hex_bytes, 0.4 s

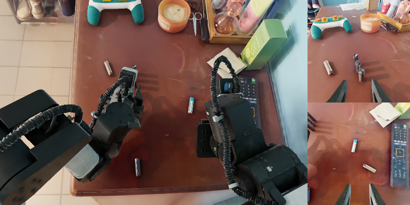R 169 608 206, -1 82 57, 100 -2 4, 29. L -10 687 331, 24 34 91, 97 1 -26, 39. Camera 732, 7 92 39, 100 -7 0

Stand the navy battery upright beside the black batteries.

79369E7F88206037ECAF392061269478D6D782C928
